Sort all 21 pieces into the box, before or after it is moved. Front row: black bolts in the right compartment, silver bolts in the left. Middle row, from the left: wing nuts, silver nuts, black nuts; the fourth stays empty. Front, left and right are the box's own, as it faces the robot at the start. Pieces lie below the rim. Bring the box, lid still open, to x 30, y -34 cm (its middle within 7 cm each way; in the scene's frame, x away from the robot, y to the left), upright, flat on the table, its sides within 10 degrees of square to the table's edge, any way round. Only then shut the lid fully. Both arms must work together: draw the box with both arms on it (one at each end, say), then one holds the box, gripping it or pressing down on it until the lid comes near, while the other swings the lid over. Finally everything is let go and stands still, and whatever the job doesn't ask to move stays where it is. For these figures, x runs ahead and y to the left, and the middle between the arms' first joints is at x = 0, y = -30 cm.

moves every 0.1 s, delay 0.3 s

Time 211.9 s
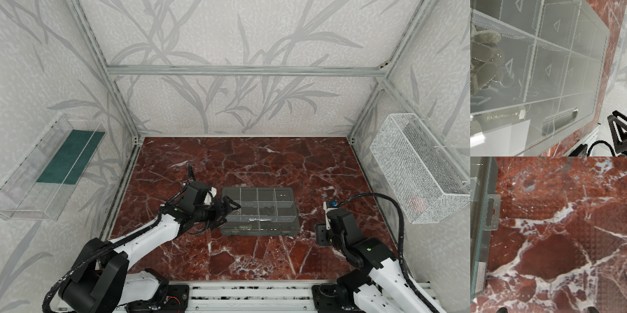C551 R577701336499578563600500501049 L497697346575560528556420522085

L503507500
L502509498
L501509497497500501500
L500509496496500502500
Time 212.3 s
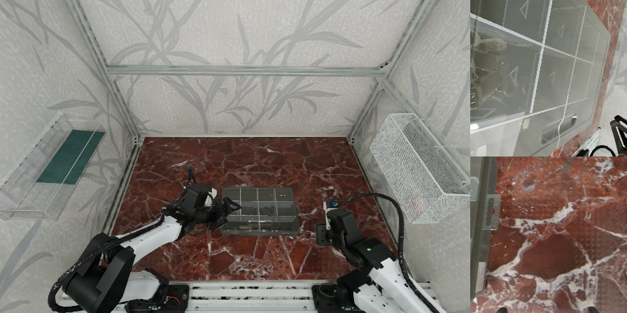C551 R577701336499578563600500501049 L498700348576558530554418520085

L500509495496500502500
L500509495496500502500
L500509495496500502500
L499509495496500502500
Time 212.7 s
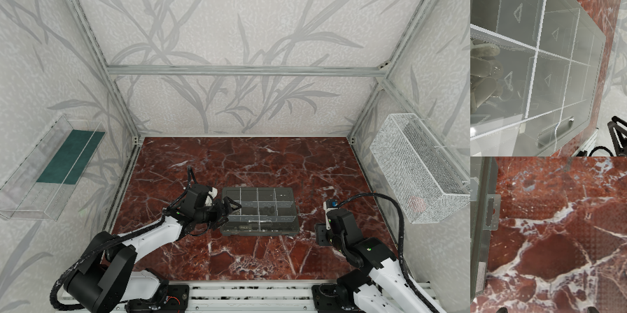C551 R577701336499578563600500501049 L498699348577556531553417519085

L499509494496500502500
L498509494496500502500
L498509494496500502500
L498509494496500502500
L498508495496500502500
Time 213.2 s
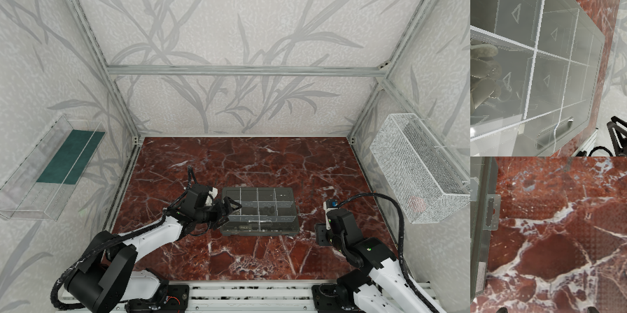C551 R577701336499578563600500501049 L499699348577556531553417519085

L498508494496500502500
L498508494496500502500
L499498495497500502500
L499488496498500501500
L498474495
L496461495498501500500
L488452498
L482445502505501497500
L470460500505502497500
L463477497504503497500
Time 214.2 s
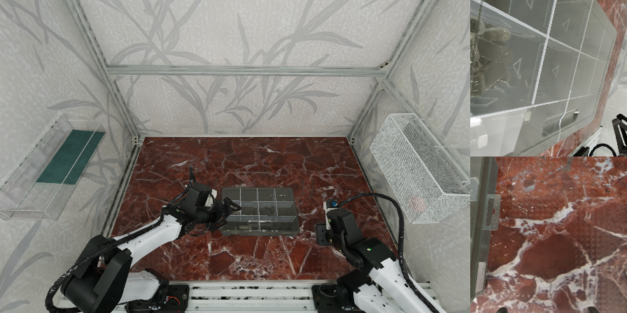C551 R577701336499578563600500501049 L497698346574562527557421525085

L472487499504504497500
L484488502506505497500
L497486501508506496500
L501484502508505496500
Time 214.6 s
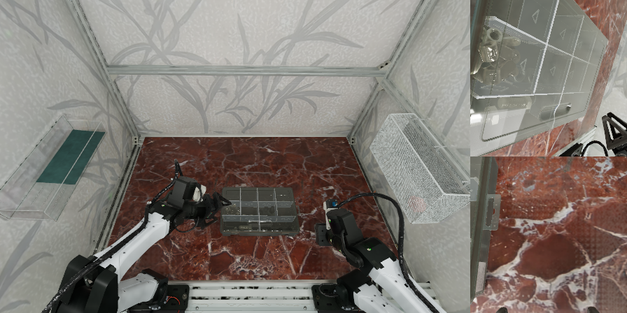C551 R577701336499578563600500501049 L487691346572563529556422529085

L502484504508504496500
L502484505508503496500
L502484505508503496500
L502484505507502496500
